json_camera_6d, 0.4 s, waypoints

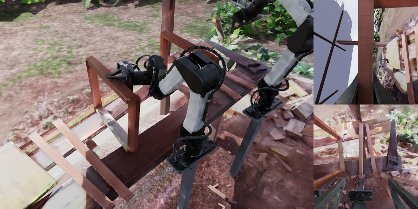R 397 -377 1114, -27 38 88, 80 -42 43, 94. L -182 -97 899, -97 7 -24, -11 75 65, 23. Camera 814, 0 -72 -69
{"right": {"position": [0.397, -0.377, 1.114], "rotation": [-0.531, -0.826, 0.189, 0.802, -0.418, 0.427], "gripper": 0.094}, "left": {"position": [-0.182, -0.097, 0.899], "rotation": [-0.223, -0.655, 0.722, -0.110, 0.753, 0.649], "gripper": 0.023}}

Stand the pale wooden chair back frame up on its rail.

{"right": {"position": [0.398, -0.377, 1.114], "rotation": [-0.530, -0.827, 0.188, 0.802, -0.417, 0.427], "gripper": 0.094}, "left": {"position": [-0.180, -0.090, 0.902], "rotation": [-0.237, -0.633, 0.737, -0.088, 0.770, 0.632], "gripper": 0.000}}
